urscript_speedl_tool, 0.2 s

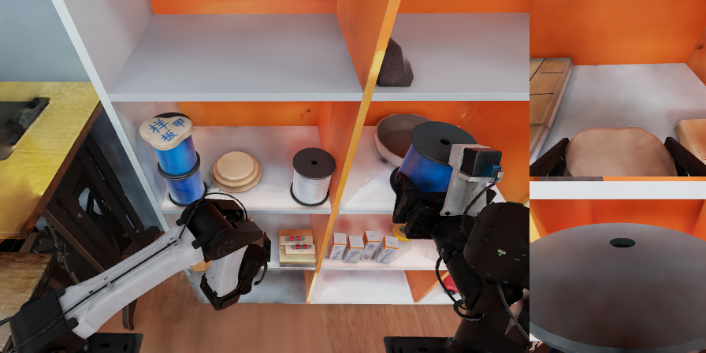R 247 366 307, 1 13 99, 100 1 -1, 75. L -52 805 462, 7 35 93, 100 -1 -7, 88. Camera 862, -1 76 65, 100 1 0

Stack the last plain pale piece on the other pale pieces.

speedl(in_tool([0.000, 0.000, 0.000, 0.00, 0.00, 0.00]), a=5) # right
rq_move(163) # right
speedl(in_tool([-0.009, 0.002, 0.015, 0.00, 0.00, 0.00]), a=5) # left
rq_move(130) # left
